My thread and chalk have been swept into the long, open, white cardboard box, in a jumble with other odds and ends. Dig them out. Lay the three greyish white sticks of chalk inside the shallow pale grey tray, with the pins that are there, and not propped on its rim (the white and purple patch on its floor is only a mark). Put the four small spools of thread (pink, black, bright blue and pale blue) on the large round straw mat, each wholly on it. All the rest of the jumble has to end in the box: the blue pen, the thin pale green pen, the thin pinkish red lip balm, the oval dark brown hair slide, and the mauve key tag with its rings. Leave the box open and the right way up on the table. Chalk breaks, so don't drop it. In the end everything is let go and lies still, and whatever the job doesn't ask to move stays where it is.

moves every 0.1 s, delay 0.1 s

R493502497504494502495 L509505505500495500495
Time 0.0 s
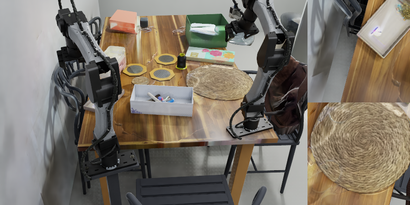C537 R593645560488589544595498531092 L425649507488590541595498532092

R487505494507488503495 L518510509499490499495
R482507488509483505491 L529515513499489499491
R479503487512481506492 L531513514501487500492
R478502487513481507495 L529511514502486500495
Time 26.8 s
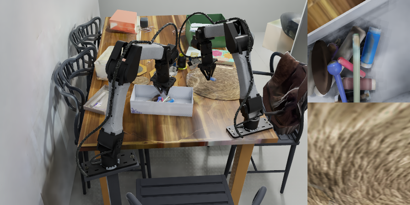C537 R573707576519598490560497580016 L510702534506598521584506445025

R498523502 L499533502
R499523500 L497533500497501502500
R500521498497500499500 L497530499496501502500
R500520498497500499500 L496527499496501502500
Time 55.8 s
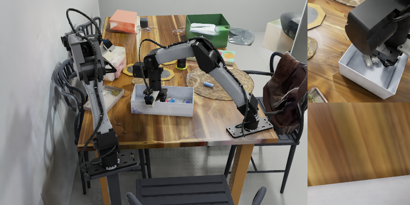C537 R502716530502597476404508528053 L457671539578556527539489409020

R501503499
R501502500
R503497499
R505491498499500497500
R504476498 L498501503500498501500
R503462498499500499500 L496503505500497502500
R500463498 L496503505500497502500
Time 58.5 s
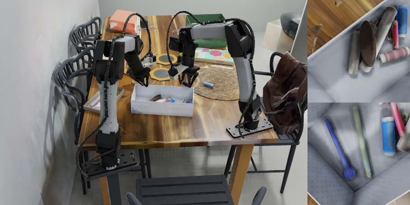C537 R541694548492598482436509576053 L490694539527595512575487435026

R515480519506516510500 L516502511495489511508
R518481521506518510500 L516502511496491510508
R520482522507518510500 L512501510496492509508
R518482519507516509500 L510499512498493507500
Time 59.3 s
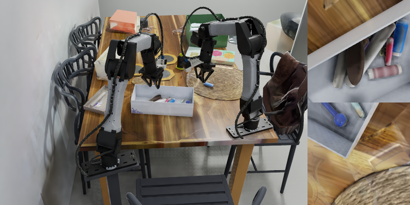C537 R562694558487598486468509594053 L499697541515599503582490444041

R521486526510515509500 L499495508504499502500
R519487525510514508500 L499495509504499502500
R521490527510514508500 L500495508504499501500
R521493527511513507500 L500497506503500501500
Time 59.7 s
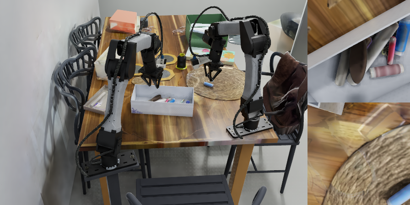C537 R572696564484598490483508598053 L498695542513599505583492445041

R525497528511513507500 L501500503
R527499529511512506500 L501500503
R524499528511511506500 L501500502
R519499526510508505500 L501500502
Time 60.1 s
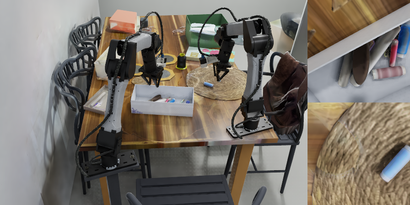C537 R584699568483598494499506600053 L498695543512599506583493445041

R514500523509506505500
R507498520508503505500
R505497518508503504500
R504496516508502504500
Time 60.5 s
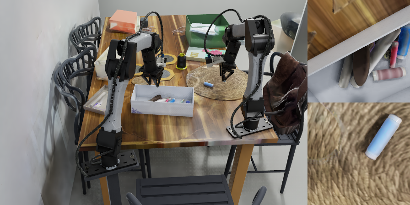C537 R589702571482598496505505600053 L498695543513599507583493445041

R504495516508502504500
R504495515508502504500
R502495514508502504500
R502495514508502504500
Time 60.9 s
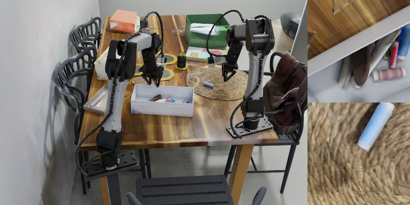C537 R593703573482598497509504600053 L498695543512599507583493445041

R502495514508502504500
R502495514508502504500
R499493513508501504500
R496492512508500504500
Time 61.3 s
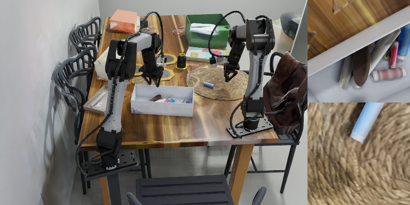C537 R595704574482598498511504599053 L498695543513599507583493445041

R494491511507499504500
R494491511507499504500
R494490510507499504500
R494489511508499504500
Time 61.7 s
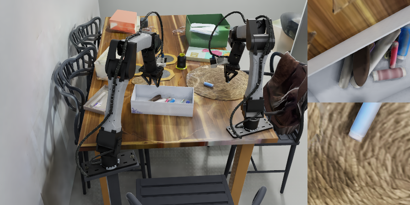C537 R595705574482598498511504599053 L498695543513599507583493445041

R494489510507500504500
R495489508506500503500
R497490506505500502500
R498491504504500501500
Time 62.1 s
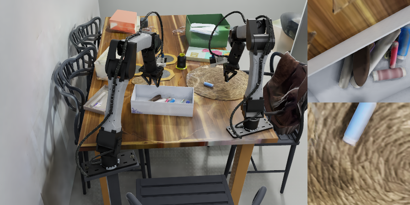C537 R594704576479598502511501599053 L498695543513599507583493445041

R499494502
R499498501
hold
hold
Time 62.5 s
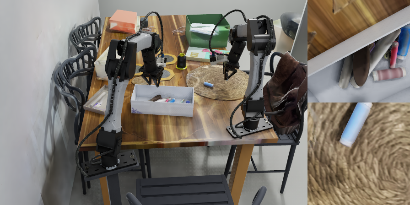C537 R594702577479598504511498599053 L498695543513599507583493445041

hold
R500509503501500500500 L501511501
R500518505502500500500 L503521502498499501500
R501528503 L503533501497499502500
R500533499 L503539497496499502500
R500532498498500500500 L502536494496500502500
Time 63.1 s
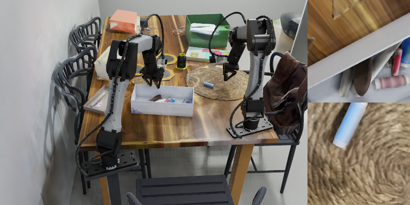C537 R594706577479597507511495599053 L499702544512599505583493445041

R500529499 L501528496
R500526498497500500500 L501522498
R500523497496500500500 L500520497
R500520496496500500500 L500516497
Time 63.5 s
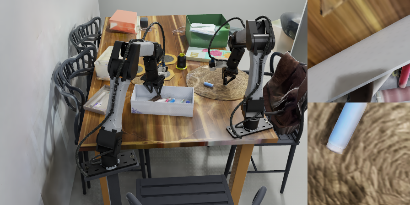C537 R594711578479597508511494599053 L500709543512599504583492445041

R500518495496500500500 L500515497
R500517494496500500500 L499514496499499502500
R500517493495500500500 L499516494
R500517493495500500500 L498514494497499502500
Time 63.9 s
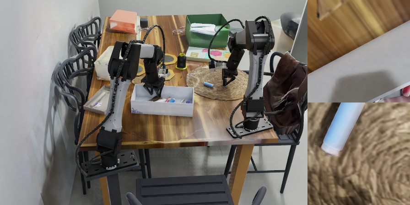C537 R594713579479597508511494599053 L501711543512599504583492445041

R500516492495500500500 L497514494497499502500
R500514492495500500500 L497514494498499502500
R500513493496500500514 L497511494
R500513493496500500512 L497509494
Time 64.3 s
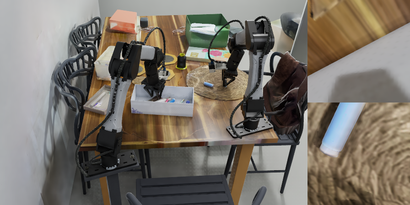C537 R594714578479597508511494599057 L501714543511599503583492445041

R500513493496500500508 L497507495
R500511493496500500500 L497506495
R500506496 L497506494
R500502498 L497506494
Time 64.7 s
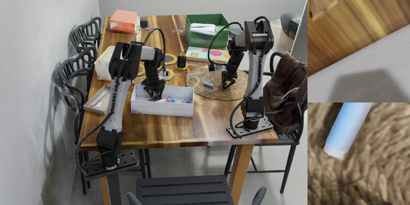C537 R594717577479598505511498599065 L501714543512599504583492445041

L497504495
L498502498
L499501499500500501495
L499500499500500500495
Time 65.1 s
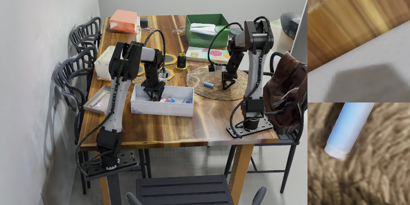C537 R593717577478598504511498599065 L500715542510599503584493446039

L499500499499500500491
L500500499499500500491
L500500499499500500491
L499500500500500500491
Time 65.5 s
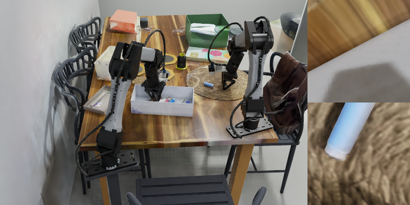C537 R593717577478598504511498599065 L501715541511599502583492445028

L498500500500500500491
L498500500500500501491
L497500501500500501491
L497500501500500501491
